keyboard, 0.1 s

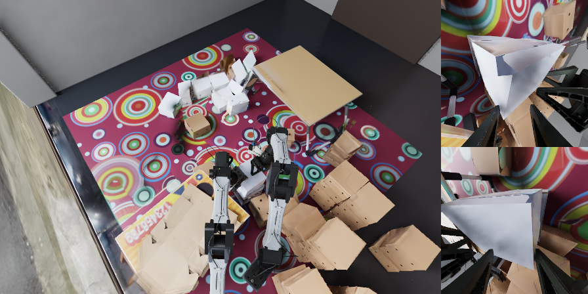R 181 1024 467, -35 89 -31, 78 45 43, 66. L 105 1011 415, 59 78 20, 63 -60 49, 49. Camera 1260, 0 86 51, 100 0 0

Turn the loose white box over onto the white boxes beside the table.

R> d3 r16 w1 i3 j1 x1 L> a2 r15 s2 i2 j1 x1
